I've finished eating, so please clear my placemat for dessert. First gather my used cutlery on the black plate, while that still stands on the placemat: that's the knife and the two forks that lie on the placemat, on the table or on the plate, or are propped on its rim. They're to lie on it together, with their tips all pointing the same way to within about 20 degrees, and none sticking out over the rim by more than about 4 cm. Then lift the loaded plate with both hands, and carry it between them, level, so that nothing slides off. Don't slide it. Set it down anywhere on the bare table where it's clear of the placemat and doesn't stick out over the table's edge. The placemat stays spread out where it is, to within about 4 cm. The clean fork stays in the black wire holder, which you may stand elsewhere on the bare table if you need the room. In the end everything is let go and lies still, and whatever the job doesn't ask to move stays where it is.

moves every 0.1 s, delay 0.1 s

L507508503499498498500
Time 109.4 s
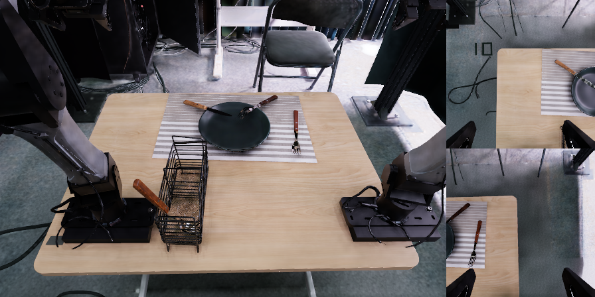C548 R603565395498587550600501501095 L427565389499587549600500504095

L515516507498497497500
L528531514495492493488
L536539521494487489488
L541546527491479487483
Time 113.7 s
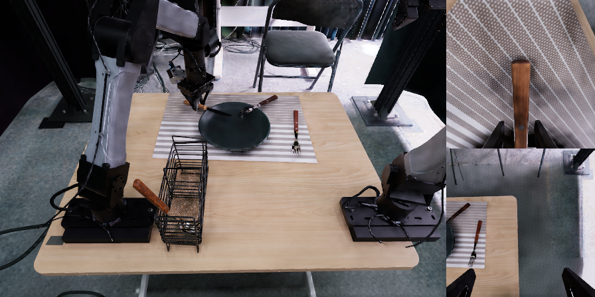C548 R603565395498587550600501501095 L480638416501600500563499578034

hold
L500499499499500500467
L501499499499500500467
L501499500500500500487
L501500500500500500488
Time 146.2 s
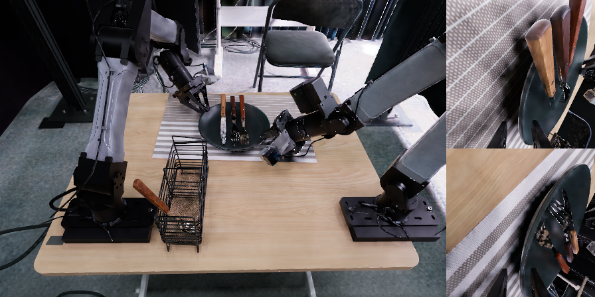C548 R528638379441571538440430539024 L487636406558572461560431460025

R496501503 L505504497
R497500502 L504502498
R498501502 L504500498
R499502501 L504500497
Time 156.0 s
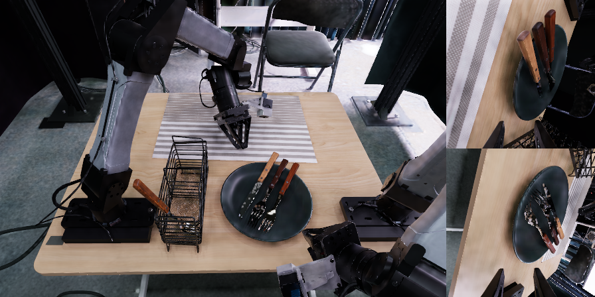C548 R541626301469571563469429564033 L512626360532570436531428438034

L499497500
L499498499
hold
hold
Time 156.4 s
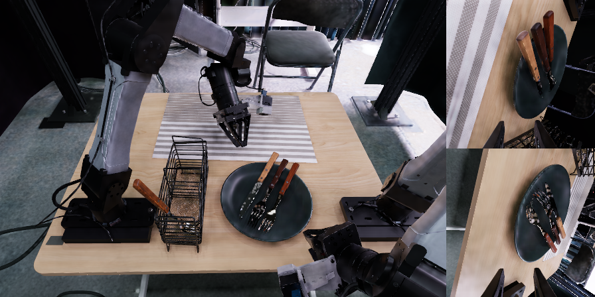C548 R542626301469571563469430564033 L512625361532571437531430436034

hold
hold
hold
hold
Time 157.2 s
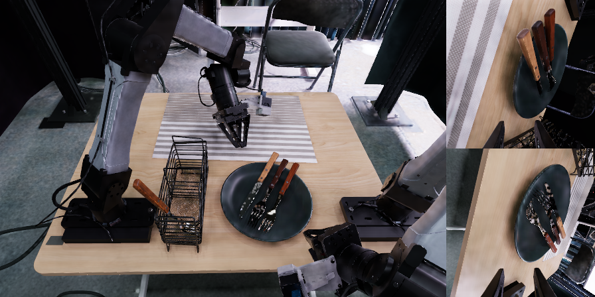C548 R542626301469571563469430564033 L512625361532571437532429437034

hold
hold
hold
hold
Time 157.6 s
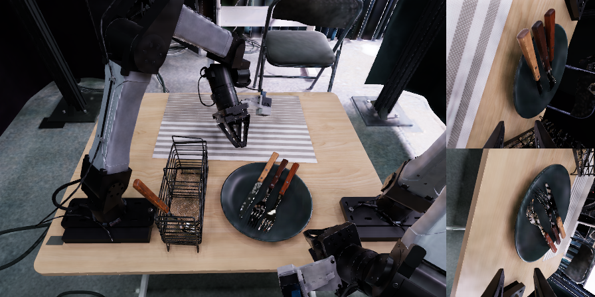C548 R542626301469571563469430564033 L512625361532571437532429437034

hold
hold
hold
hold
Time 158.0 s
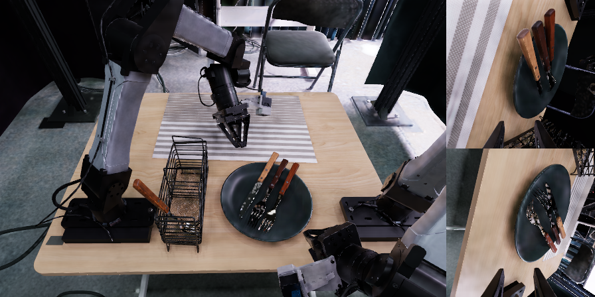C548 R542626301469571563469430564033 L512625361532571437532429437034

done
